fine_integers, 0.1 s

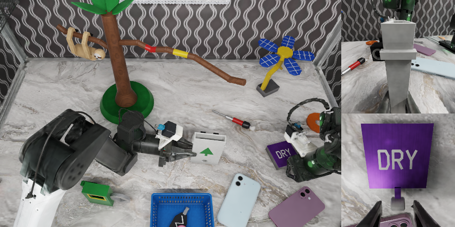R 279 -353 32, 17 5 -98, 27 -96 0, 45. L 329 -62 59, -12 -99 -7, -99 12 -1, 20. Camera 0 4 714, 57 0 -82, 0 -100 1
27938,-35254,3224,-30764,-4180,-2733,4513,32885,-6177,5876,11675,-13267,10936,1990

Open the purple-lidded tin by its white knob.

28228,-35251,2752,-30790,-4166,-2676,4452,32882,-6176,5875,11670,-13267,10941,12
